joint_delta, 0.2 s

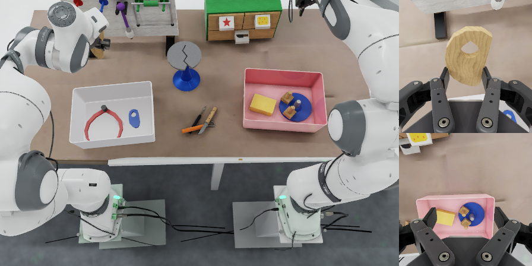R joints 1 -3 -1 -93 -1 92 8, 547 -395 356, 6 -2 -100, -11 -99 2, 87. L joints -5 -26 -5 -139 10 138 -7, 515 381 242, 42 11 -90, -6 -99 -15, 52. Camera -192 -12 1110, 38 1 -92, 0 -100 -1

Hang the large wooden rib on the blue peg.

R500500500500500500500501 L532531488481555636480459
